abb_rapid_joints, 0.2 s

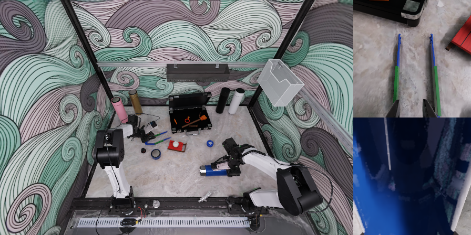R joints 20 78 37 -50 1 -74, 180 -245 33, 1 -1 -100, 100 3 1, 65. L joints 2 112 66 -25 39 60, 408 219 53, 30 -62 -73, -90 -44 0, 25. Camera -131 56 876, 65 0 -76, 0 -100 -1
T_ROB_R: MoveAbsJ [20.1,78.2,37.2,-49.7,1.1,-73.5], vmax, fine, tool0;
T_ROB_R: g_MoveTo 64.7;
T_ROB_L: MoveAbsJ [2.4,111.8,66.4,-24.6,38.9,59.6], vmax, fine, tool0;
T_ROB_L: g_MoveTo 25.4;

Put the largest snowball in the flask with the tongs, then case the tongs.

T_ROB_R: MoveAbsJ [20.5,78.4,37.3,-49.6,-0.5,-73.2], vmax, fine, tool0;
T_ROB_R: g_MoveTo 49.5;
T_ROB_L: MoveAbsJ [2.7,111.2,65.2,-24.0,40.7,60.4], vmax, fine, tool0;
T_ROB_L: g_MoveTo 25.8;
